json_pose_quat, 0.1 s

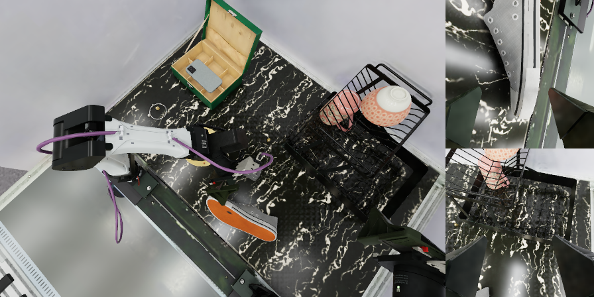R 335 -284 346, 92 19 -34, 20 -98 -2, 84. L 177 -1 82, -21 -79 -57, -76 -23 61, 84. Camera 149 -5 763, 18 16 -97, 67 -74 0
{"right": {"position": [0.335, -0.284, 0.346], "rotation": [0.065, -0.814, -0.078, -0.572], "gripper": 0.084}, "left": {"position": [0.177, -0.001, 0.082], "rotation": [0.451, 0.777, -0.425, 0.110], "gripper": 0.084}}

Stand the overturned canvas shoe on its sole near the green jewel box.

{"right": {"position": [0.335, -0.284, 0.347]}, "left": {"position": [0.177, -0.012, 0.076], "rotation": [0.447, 0.778, -0.425, 0.118]}}
